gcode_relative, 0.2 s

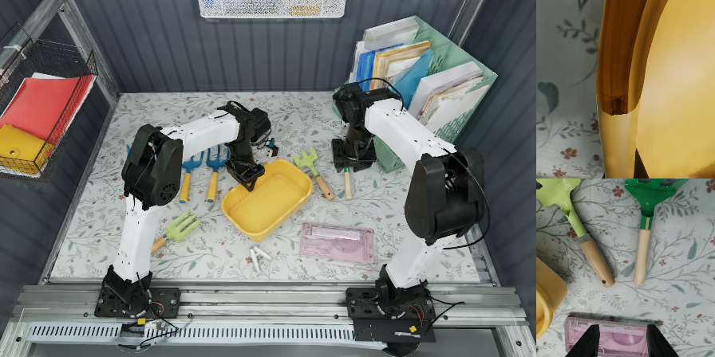R 308 -220 137, 8 0 -100, 1 -100 0, 37. L 312 44 41, -16 -9 -98, -71 -68 18, 3. Camera -196 -37 840, 56 3 -83, 1 -100 -3

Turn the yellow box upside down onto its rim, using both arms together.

T1 G91 G1 X-24.1 Y16.6 Z18.0 A4.6 B-8.7 C4.8 S47.9
T2 G91 G1 X0.6 Y0.8 Z20.4 A-5.9 B-3.9 C0.9 S0.0
